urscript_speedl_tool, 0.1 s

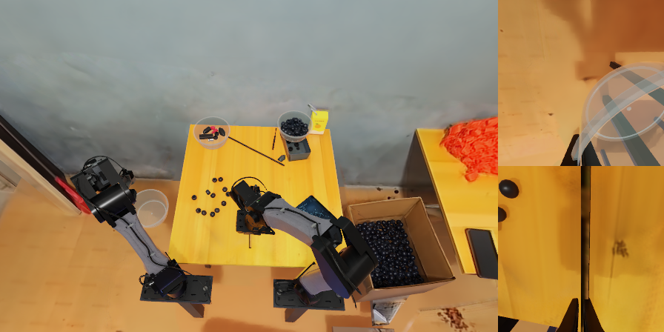R 4 940 374, -15 97 18, 99 15 -1, 7. L -429 1026 479, 14 99 1, 99 -14 -2, 3. Camera 1000, 0 84 54, 100 0 0

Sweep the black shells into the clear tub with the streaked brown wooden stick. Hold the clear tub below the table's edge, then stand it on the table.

speedl(in_tool([0.000, 0.000, 0.000, 0.00, 0.00, 0.00]), a=5) # right
rq_move(255) # right
speedl(in_tool([-0.003, 0.065, 0.079, 0.02, -0.04, 0.00]), a=5) # left
rq_move(255) # left
